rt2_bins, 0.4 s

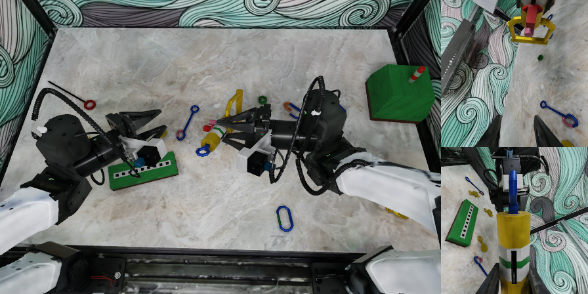R 267 -11 200, 12 99 -11, 50 3 86, 28. L 301 132 175, 65 -73 -20, -47 -19 -86, 36. Camera -2 -18 698, 42 3 -91, 2 -100 -2

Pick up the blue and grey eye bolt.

0 127 136 124 115 180 109 255 138 157 117 115 165 167 150
